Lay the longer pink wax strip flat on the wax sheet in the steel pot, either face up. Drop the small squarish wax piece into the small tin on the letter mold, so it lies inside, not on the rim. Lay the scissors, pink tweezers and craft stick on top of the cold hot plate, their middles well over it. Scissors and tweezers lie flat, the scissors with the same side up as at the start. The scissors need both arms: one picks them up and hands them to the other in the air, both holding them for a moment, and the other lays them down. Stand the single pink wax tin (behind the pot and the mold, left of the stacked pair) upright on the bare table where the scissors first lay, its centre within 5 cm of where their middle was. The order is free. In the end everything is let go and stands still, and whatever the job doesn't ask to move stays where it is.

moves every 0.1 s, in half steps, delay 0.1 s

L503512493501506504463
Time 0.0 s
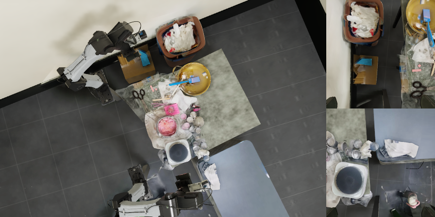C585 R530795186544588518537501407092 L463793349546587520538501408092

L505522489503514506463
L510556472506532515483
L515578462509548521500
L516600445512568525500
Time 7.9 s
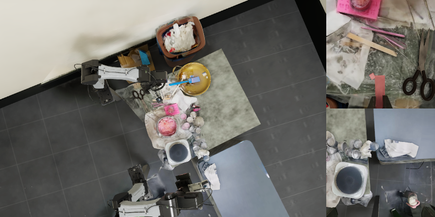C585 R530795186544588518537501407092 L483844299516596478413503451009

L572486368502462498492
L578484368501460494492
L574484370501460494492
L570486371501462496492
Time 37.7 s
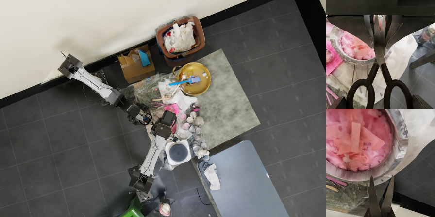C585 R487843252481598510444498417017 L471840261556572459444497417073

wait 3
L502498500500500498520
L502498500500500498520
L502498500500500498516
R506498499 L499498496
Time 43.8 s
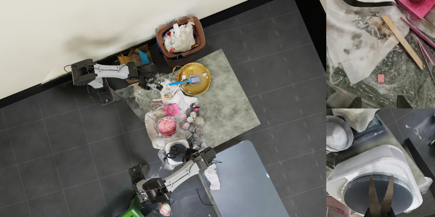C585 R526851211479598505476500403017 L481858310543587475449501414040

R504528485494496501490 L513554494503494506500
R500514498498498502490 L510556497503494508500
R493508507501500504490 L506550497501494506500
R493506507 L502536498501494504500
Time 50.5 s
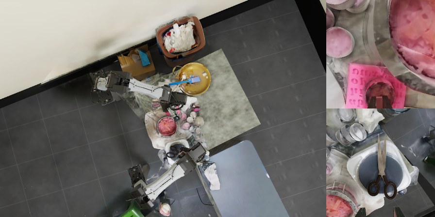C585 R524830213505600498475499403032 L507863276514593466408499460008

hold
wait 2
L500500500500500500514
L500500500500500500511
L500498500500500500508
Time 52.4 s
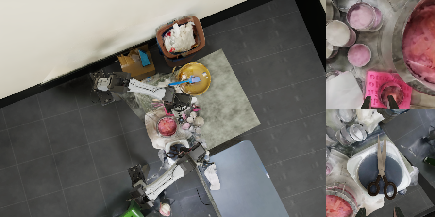C585 R524830213506600498475499403032 L514855273516593466408501460019

L561482487508492499500
L557472490505492495500
L542472496505494495500
L532480499505494495500
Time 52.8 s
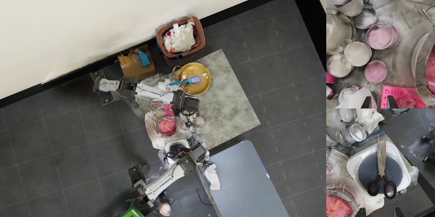C585 R524830213506600498475499403032 L523854269514594468408500460019

L512498500502498500500
L500510498500502502500
L496508499
L494506499
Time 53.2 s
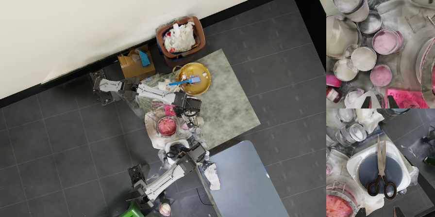C585 R524830213506600498475499403032 L525853268514594469408500460019

L494506501
L494506501
L496504501
L496504501
hold
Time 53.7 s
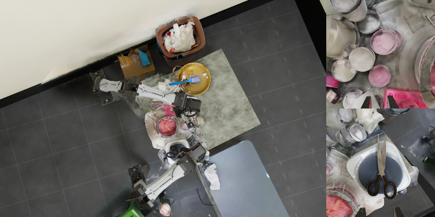C585 R524830213506600498475499403032 L524854268514594468408500460019

L498502502
L498502502
L498502502
hold
L498502502
L498502502
L498502502
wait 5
L502508500500496500531
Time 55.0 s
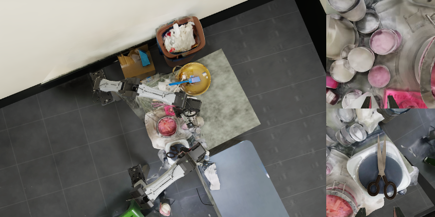C585 R524830213506600498475499403032 L524854268513594468408500461019

L502516500498494500531
L501536504502492502514
L501552508506492501500
L501558506506494501500
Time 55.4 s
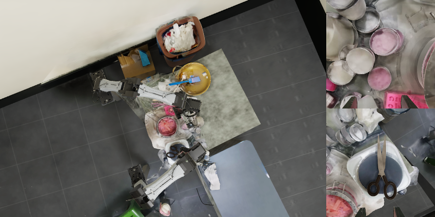C585 R524830213506600498475499403032 L524856268513594468408500460049

L500562502506494501500
L498558500507494503500
L498550498505494503500
L500536498504494501500
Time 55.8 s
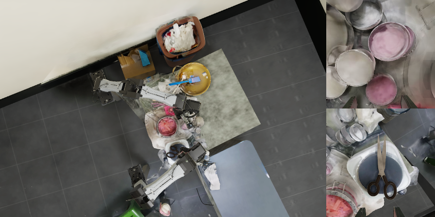C585 R524830213506600498475499403032 L525865268514594469408500460049

L500526500504494501500
L498516498500498500500
L497510492498502500500
L495508495
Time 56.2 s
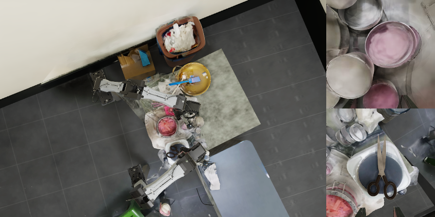C585 R524830213506600498475499403032 L525868267513594470409500460049

L497506494
L497506496
L497506496
L497504496
L497504496
L497504496
L497504496
L497504496
L497504496
L498504498
L498504498
L498504498
L498504498
L498504498
hold
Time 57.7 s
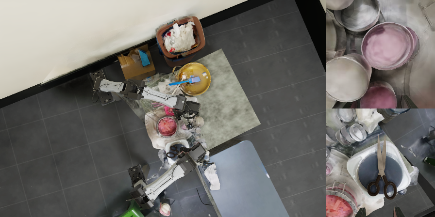C585 R524830213506600498475499403032 L525869266513594469408499460049

hold
hold
hold
hold
L500500500500500500460
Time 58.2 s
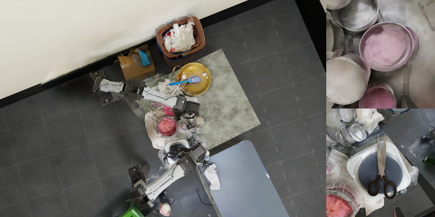C585 R524830213506600498475499403032 L524869266513594469408499460049

L500500500500500500460
L500500502500500500465
L500500502500500500465
L500500500500500500465
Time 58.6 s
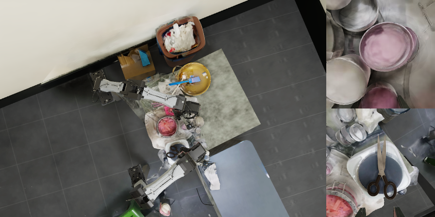C585 R524830213506600498475499403032 L524869266513594469408499460036

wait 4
L512464498497500492490
L521428495496500484490
L520406495496500484490
L518384497496500484490
L510340511496498484490
L500304526495496482490
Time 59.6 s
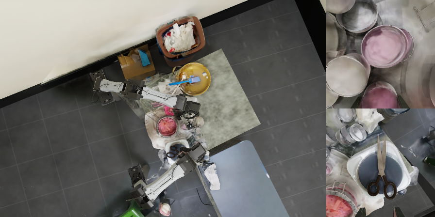C585 R524830213506600498475499403032 L524865266511594469408498460036

L456332545495496480490
L418376560495498480490
L376428578498498488490
L368464581499498492490
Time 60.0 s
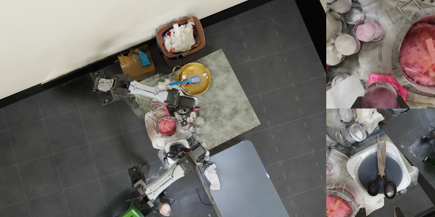C585 R524830213506600498475499403032 L515848270514594468408500460036

L366476580499498494490
L368474578499498492490
L367472576499500490490
L365474574499500492490
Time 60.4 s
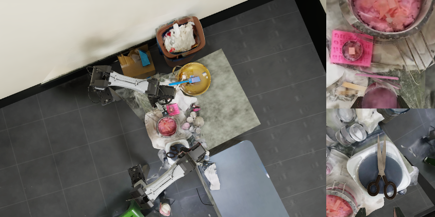C585 R524830213506600498475499403032 L487847284512594469409498459036

L373490571501502490490
L378508568500502488490
L412560549501502496490
L450604531500504500490
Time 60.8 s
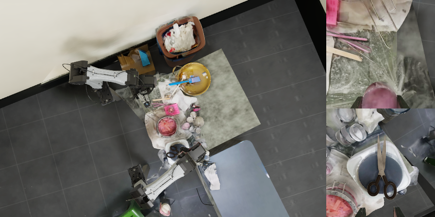C585 R524830213506600498475499403032 L465849295515594469409500458036

L478600515
L481576511499502506490
L497536507
L501520506
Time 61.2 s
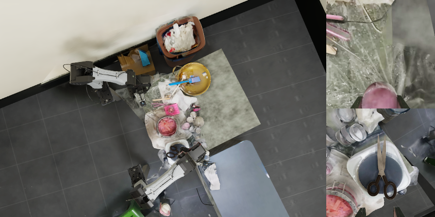C585 R524830213506600498475499403032 L460865297513594469408499460036

L503508506
L503504508
L503500504
L502498498500500498490
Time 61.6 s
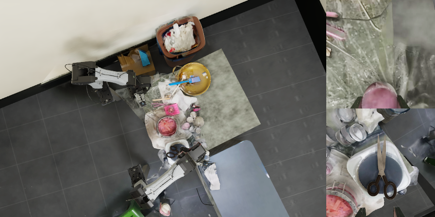C585 R524830213506600498475499403032 L460867297512594468408499460036

L500498500
hold
L502496502
L504496501
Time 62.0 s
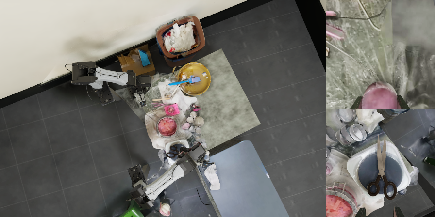C585 R524830213506600497475499403032 L460868297512594468408499460036

L504494501
L504496501
L502496502
L502496502
L502496502
L504494501
L504494501
L504494501
L504494501
L504494501
L504494501
L504494499
L504494499
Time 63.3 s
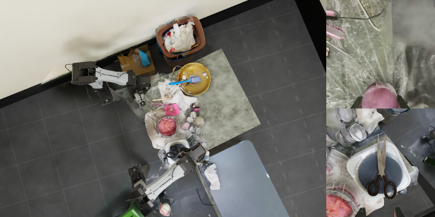C585 R524830213506600497475499403032 L460868297512594468408499460036

L504494499
L504494501
L504494501
L504494499
L502496500
L504494499
L504494499
L504494499
R500500500500500500494 L504494501500500498521
R500500500500500500494 L504494501500500498521
L504494499500500498517
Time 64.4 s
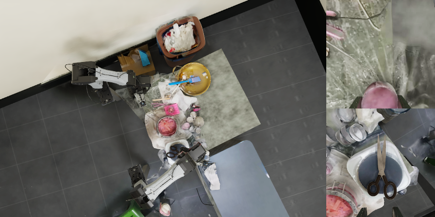C585 R524830213506600497475499403029 L460868297512594468408499460038

L504494499
L504494499
L504496499
L504496499
L504494501
R497490507501500492500 L518472501501500492500
R492482513502498484500 L532448499500500484500
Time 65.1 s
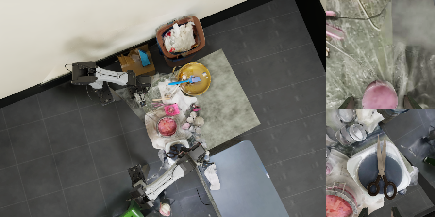C585 R524830213506600497475499403026 L460868297512594468408499461055

R474494546503494477500 L533424505504490483500
R466508576503492475500 L526412512507480489500
R450542604497490480500 L511390533510456497500
R444564617491492481500 L503372550510438501500
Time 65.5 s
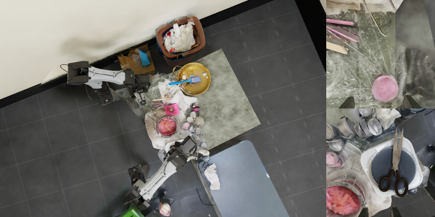C585 R518829223517599501483504402026 L461858298516594469410501456055

R445558635495494477500 L496374583512428498500
R450544643498498472500 L492388612512422496500
R450534643501498467500 L478410630514426498500
R452526646505498465500 L473416633514434498500
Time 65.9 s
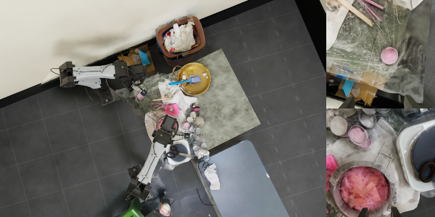C585 R506838246527596501495503400026 L458840310522595479430500428055

R449530641503496465500 L474426629512440502500
R449534637499496466500 L475436623509446505500
R452534632499496466500 L477446608507454505500
R456532628499496466500 L477452596507460503500
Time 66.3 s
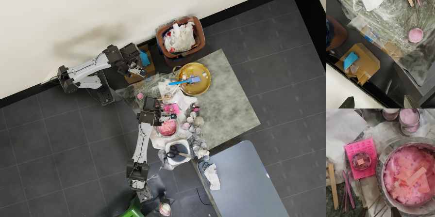C585 R495843266540592504502503400026 L454830327525596489456501410055

R463530610502498469500 L482454573504466499500
R470530601502498471500 L488456556501470496500
R481530578503498477500 L492468540501478496500
R487532564503498479500 L496476529502482498500
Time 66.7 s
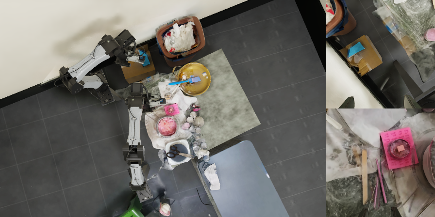C585 R485849287552585505509501400026 L451823340526596495477501403055

R497540533498500486500 L495494511498494500500
R504548514496502488500 L496510501497500505500
R503540504495502497500 L496510499
R498534502496502501500 L494508499
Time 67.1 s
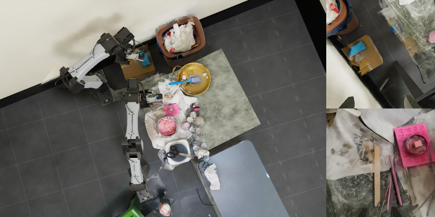C585 R483854291556582505510499400026 L451822342527596495480501402055

R498532500 L494508499
R498532500 L493506497
R498532500 L493506497
R498532500 L493506497
R498530500 L493506497
R498532500 L493506497
R498530500 L493506497
R498530500 L494506499
R498532500 L496504501
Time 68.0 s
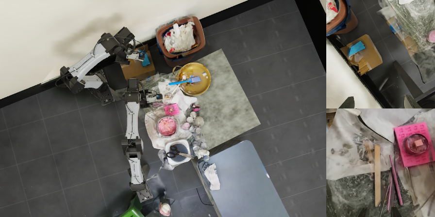C585 R483854291556583505509500400026 L451823342526596494480500402055

R498530500
R498532500
R498530500
R498530500
R498530500
R498530500
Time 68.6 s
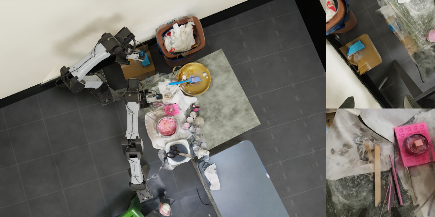C585 R483854291556583505509500400026 L451823342526596494480499402055

R498532500
R498530500
R498532500
R498530500
R498530500
R498530500
R498530500
R498530500
R498532500
R498530500
R498526502
R498518502
R498516502
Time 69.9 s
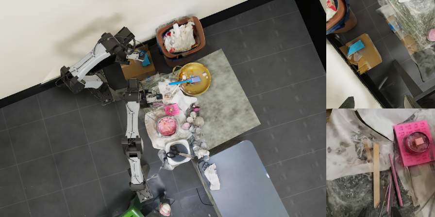C585 R483856291556583504509498400026 L451823342525597494480499402055

R498516502
R498516502
R514522502
R531530504496498499500
R545542502494498499500
R553548503492498499500
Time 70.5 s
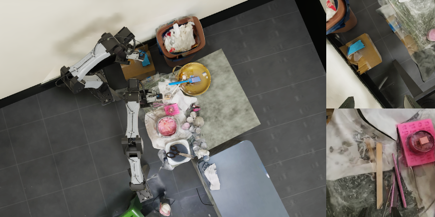C585 R483857293556583506510500400026 L451823342525597494480499402055

R561554499490500499500
R558560498490498499500
R548558497490498499500
R542552494490498499500
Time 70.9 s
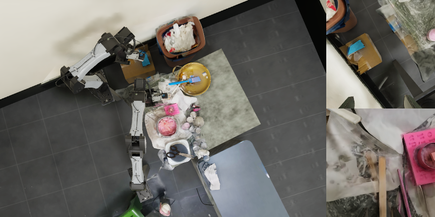C585 R491863294556582506509500400026 L451823342525597494480499402055

R531542493492498501500
R527534492492498501500
R511528494
R498524498496500501500
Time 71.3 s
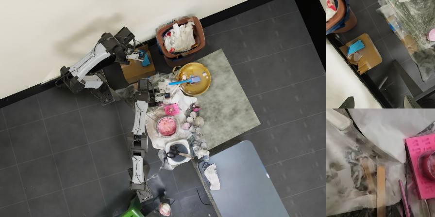C585 R494866294556583505510499401026 L451823342525597494480499402055

R498522498
R504520497
R504520497
R504520497
R504518497
R504520497
R504520499
R504518497
R504520497
R504518499
R504518497
R504518499
R504518499
R504518499
R504518499
R504518499
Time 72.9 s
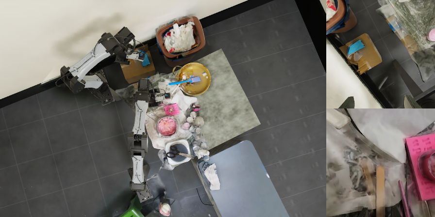C585 R494867294556583504510498401026 L451823342525597494480499402055

R504514499
R504506501
R503498504
hold
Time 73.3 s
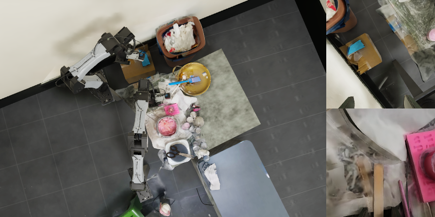C585 R494869293556583503510497401026 L451823342525597494480499402055

R503498504502500500474
R503498504502500500474
R502498502502500500493
R502498502502500500492
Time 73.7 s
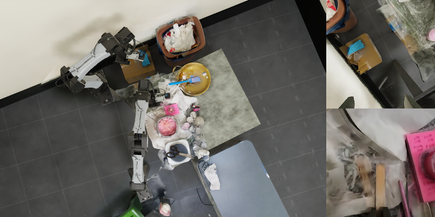C585 R494869293556583503510497401009 L451823342525597494480499402055

R502498502502500500492
hold
hold
hold
hold
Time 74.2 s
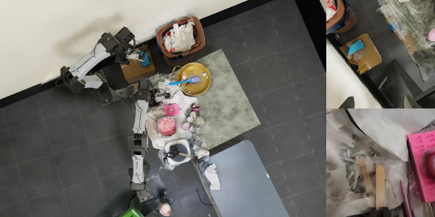C585 R494869294556583504510498401009 L451823342525597494480499402055

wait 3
R502476498502500500492
R502454498506500499492
R510440501506506499492
R519426507506510501492
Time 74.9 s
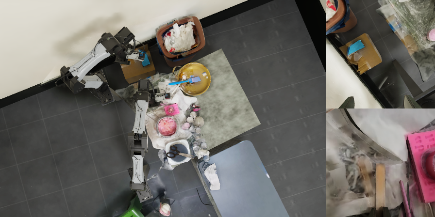C585 R494869293556583503510497401009 L451823342525597494480499402055

R523382503512522502492
R527360490516532502492
R542392437516538502492
R553430402518542501492
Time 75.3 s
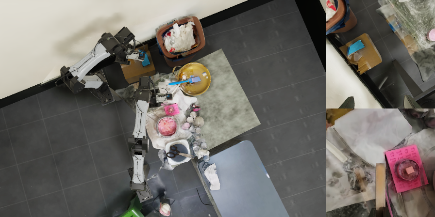C585 R495853290555583497503495400009 L451823342525597494480499402055

R563458360510542503492
R566454357514540500492
R568458357514538496492
R568466355507536491492
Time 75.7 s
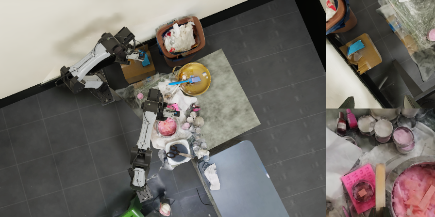C585 R505848270553584488482498402009 L451823342525597494480499402055

R566474353503532492492
R566476355501528492492
R566474355501528490492
R564474355501530490492
